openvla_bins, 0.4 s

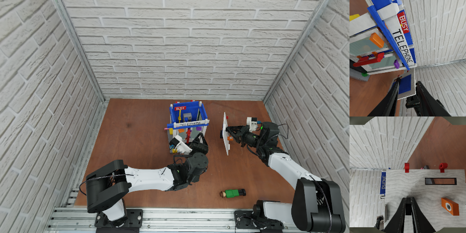R 272 64 851, -67 -34 66, 33 67 67, 10. L 107 95 761, 24 -68 69, 30 -63 -72, 35. Camera 897, 1 -62 -78

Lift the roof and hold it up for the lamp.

113 154 107 127 97 129 0 144 153 136 128 151 116 98
